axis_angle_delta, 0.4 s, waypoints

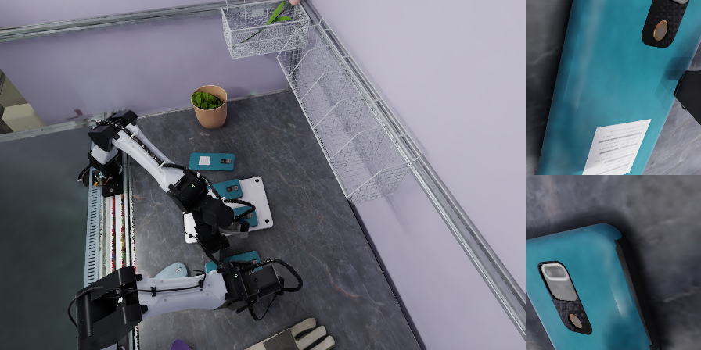R 364 -176 28, 11 55 -83, -30 -78 -55, 0. L 311 -136 38, 8 -59 -80, 29 -76 59, 0. Camera 352 -465 929, 15 55 -82, 97 -26 0

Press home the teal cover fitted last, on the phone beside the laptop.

right position: -0.8 -0.9 -2.1; rotation: -0.81 0.57 -0.12 4.6
left position: -1.4 2.4 -5.0; rotation: 0.87 0.49 0.06 8.1
